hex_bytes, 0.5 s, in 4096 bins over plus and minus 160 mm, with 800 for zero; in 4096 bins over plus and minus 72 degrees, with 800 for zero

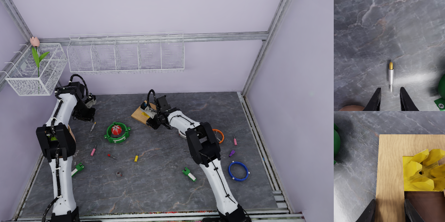R -101 865 625, -56 75 36, 53 -1 85, 41. L -422 829 607, 2 99 13, 98 0 -19, 28. Camera 888, 0 78 63, 100 1 0

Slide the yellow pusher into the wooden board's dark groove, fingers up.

6A57A370781B7DF7F9FFF800800800800800800B11
